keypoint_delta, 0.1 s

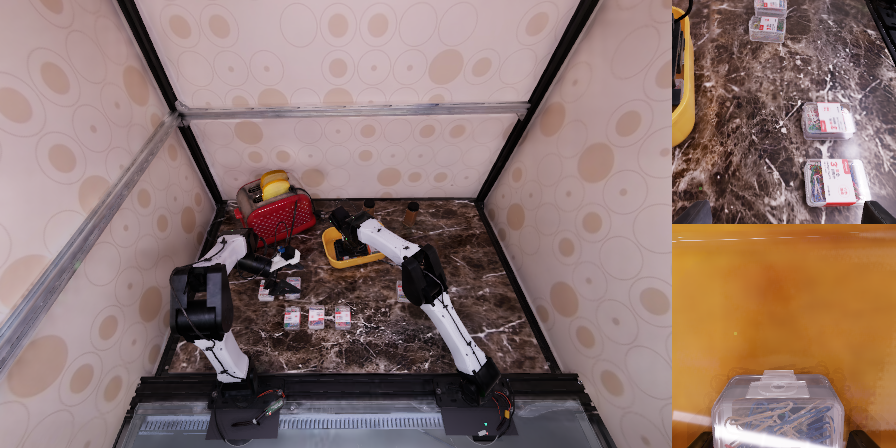R 43 857 581, -4 97 24, 98 -1 20, 63. L -122 740 418, 86 51 -6, -2 -7 -100, 80. Camera 880, -1 76 65, 100 1 0

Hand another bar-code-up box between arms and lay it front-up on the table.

R500497499504500499495500498 L501489504511481506508483497
